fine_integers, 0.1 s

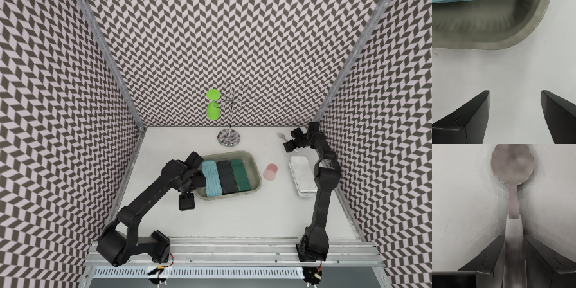R 599 -397 15, 56 28 -78, 46 -89 1, 12. L 220 201 143, 20 4 -98, -97 -15 -20, 40. Camera -124 69 877, 64 1 -77, 0 -100 -1
59878,-39681,1484,-27495,-6763,-9684,1234,22010,20147,14264,-22634,19328,-1885,3964

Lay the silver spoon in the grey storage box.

59871,-39682,2249,-27496,-6758,-9663,0,22023,20140,14281,-22624,19336,-1892,3974
